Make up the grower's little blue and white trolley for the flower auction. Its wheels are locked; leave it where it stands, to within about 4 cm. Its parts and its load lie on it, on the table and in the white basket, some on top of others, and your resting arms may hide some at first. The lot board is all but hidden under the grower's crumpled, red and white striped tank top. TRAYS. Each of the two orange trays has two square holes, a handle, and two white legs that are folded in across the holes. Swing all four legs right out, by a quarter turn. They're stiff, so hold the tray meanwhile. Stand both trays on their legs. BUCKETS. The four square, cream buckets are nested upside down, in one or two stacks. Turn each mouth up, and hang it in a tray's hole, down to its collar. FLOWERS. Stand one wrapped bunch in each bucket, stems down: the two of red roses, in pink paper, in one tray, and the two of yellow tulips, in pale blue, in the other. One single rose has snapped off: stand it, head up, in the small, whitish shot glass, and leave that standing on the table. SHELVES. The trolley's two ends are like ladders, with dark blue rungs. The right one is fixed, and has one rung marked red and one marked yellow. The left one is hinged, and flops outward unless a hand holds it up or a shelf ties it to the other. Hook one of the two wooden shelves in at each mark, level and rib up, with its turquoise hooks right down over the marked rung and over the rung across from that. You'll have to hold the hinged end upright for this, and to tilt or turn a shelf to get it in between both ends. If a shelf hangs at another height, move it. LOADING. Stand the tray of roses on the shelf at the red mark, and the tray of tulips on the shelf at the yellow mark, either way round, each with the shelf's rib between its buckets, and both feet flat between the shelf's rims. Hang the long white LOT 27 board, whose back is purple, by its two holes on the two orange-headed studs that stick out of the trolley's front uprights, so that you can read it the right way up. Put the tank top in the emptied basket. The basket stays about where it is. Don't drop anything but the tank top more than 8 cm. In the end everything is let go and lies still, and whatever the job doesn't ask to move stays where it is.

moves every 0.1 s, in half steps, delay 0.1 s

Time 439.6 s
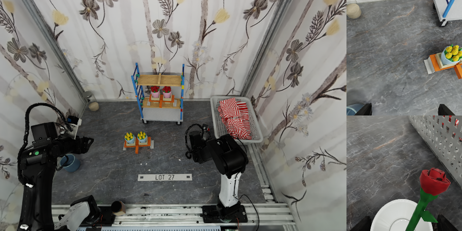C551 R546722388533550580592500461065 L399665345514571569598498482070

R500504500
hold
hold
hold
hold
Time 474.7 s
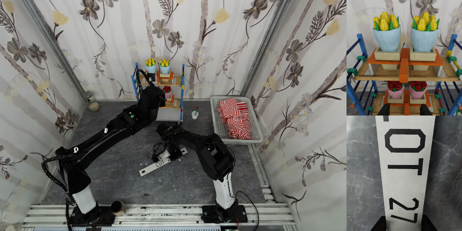C551 R497722352501600503452498588033 L480630392504520598600500496033

R497522501
R498512499497498501490
R500506496
hold
hold
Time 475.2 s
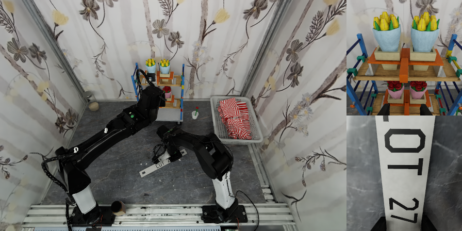C551 R497726352500600503451497587033 L480630392504520598600500496033

hold
hold
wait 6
R502500496
R505498493494500498516
R506494490493500495516
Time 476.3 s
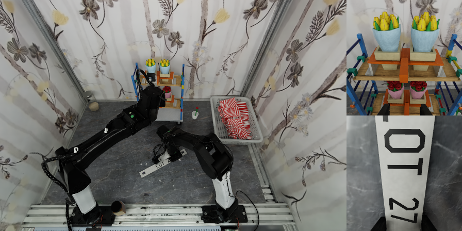C551 R497726352500600503451497587034 L480630392504520598600500496033

R511470485492500494512
R516448483492502492500
R508422490495512496500
R499402502502522501500
R494412508507554505532
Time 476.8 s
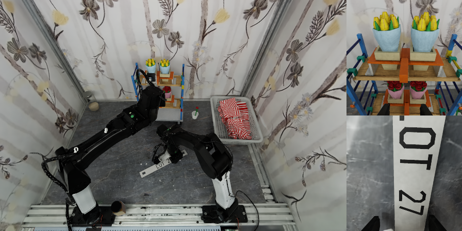C551 R498723350504600498452504587048 L480630392504520598600500496033

R492428510508582506532
R495444507507604505518
R494452508507616505500
R492454508509622504500
R492456508509624504500
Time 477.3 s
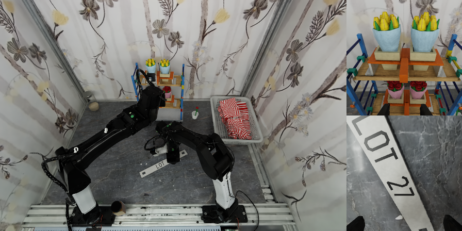C551 R498717351504600497498503600079 L480630392504520598600500496033

R492456510509626504500
R491454511511626505500
R490454513511626505500
R490454513511626505500
R488454512512626503500
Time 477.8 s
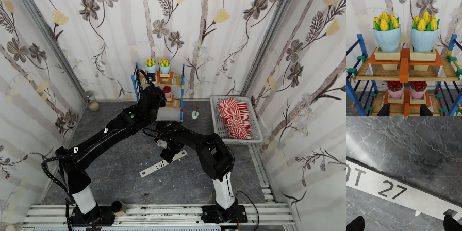C551 R499717350505600495565501576079 L480630392504520598600500496033

R488456512512626503500
R488458512512626503500
R490460513512626503500
R490460513512626503500
R488460512512624503500
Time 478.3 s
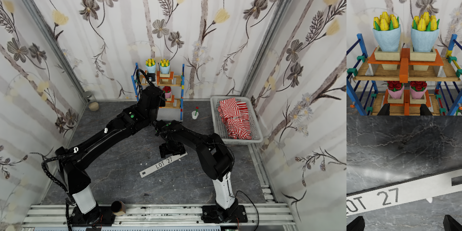C551 R499716349504600493599497514079 L480630392504520598600500496033

R488462512512624503500
R489462511510624502500
R491464511510624502500
R491464511510624502500
R491468511510608502500
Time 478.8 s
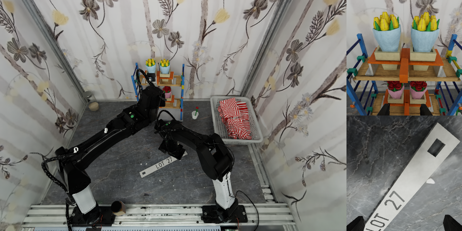C551 R498714349502600493583495445079 L480630392504520598600500496033

R491468511510594502500
R491468511510562502500
R492470510510538502500
R494470510508520501500
R494472508508512501500
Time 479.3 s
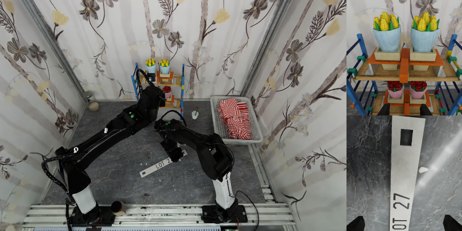C551 R497714349500600494553495415079 L480630392504520598600500496033

R494472510508508501500
R496474509508506501500
R496476509508504501500
R500482506506502500500
R502484505
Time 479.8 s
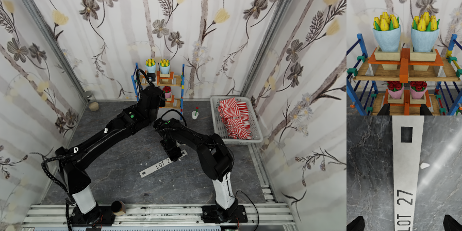C551 R496712350500600495549496413079 L480630392504520598600500496033

R502486505
R501488503
R499490502
R499494502
hold
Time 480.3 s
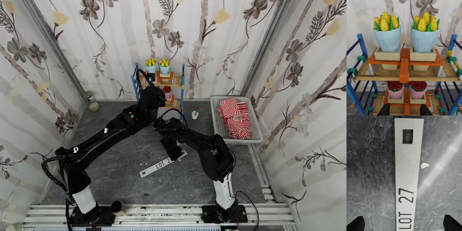C551 R496710350500600498549498413079 L480630392504520598600500496033

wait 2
R496516505503502503500
R491530507505504504500
R491554505505504504500
R496574498501506503500
R500580496
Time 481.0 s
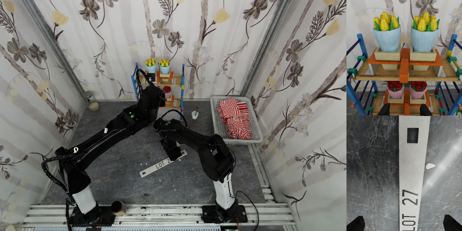C551 R495713351498600500548501412079 L480630392504520598600500496033

R501576498498504499500
R501568498
R502562496
R506558492493500495500
R506554490493500495500
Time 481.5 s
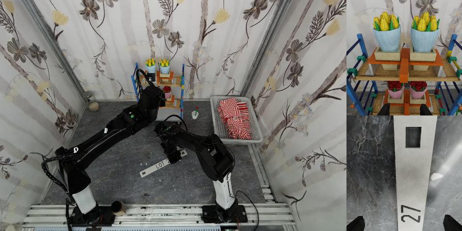C551 R495720351497600501547503412079 L480630392504520598600500496033

R506548490492500494500
R509544489492500494500
R509540489492500494500
R509538489493500495500
R509536489493500495500
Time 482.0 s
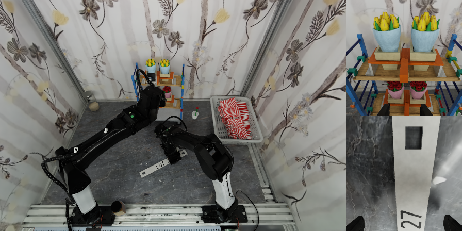C551 R495722351497600501547502412079 L480630392504520598600500496033

R509536489493500495500
R506532490493500495500
R505520493
R501508498
R499506497
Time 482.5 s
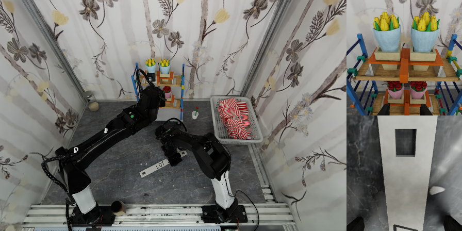C551 R496726349499600498547499412079 L479630392504520598600500496033

R499506497
R501504498 L496502514506510492500
R501502498 L494504526513518484500
R501502498498500499460 L468528536518530477500
R501502498498500499460 L444546546521536474500
R501502498500500500460 L427560530524540478500
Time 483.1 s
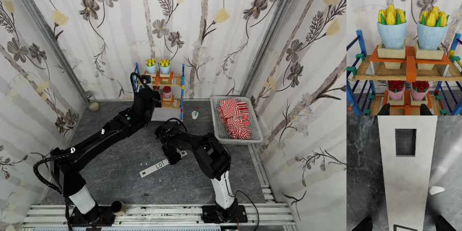C551 R496726349499600498547499412052 L474636395510518598599494491033

R501502498498500499481 L424556512531544478500
R502502496498500499489 L431548478538550481500
R502502496498500499489 L432536455544554483500
R506492492496500498489 L432536439550558490500
R509484489495500496490 L431538430554562496500
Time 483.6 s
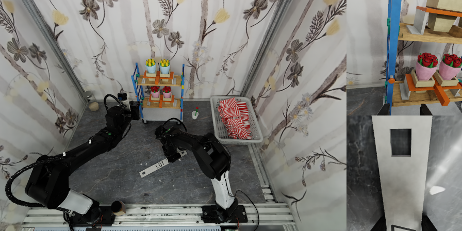C551 R496726349499600498547499412033 L448659395527510596596486474033

R506452500502500496490 L432542409556562506500
R502420512509500499490 L435546386557560513500
R490376554547498511490 L454546386548552515500
R479338593587496525490 L470550395534542516500
R471318622614498534490 L495528429522532514500
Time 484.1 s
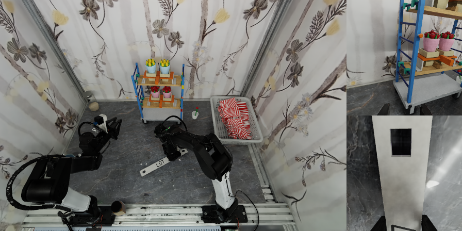C551 R497720351500600505547504412033 L425676379547494588588492453033

R463318641625502537490 L508514456515522511500
R452340658623510533490 L515504480510516506500
R443354669618518534490 L512512488505510504500
R446340662615524537490 L508518492498506504500
R457324651616530539490 L505520493498506504500
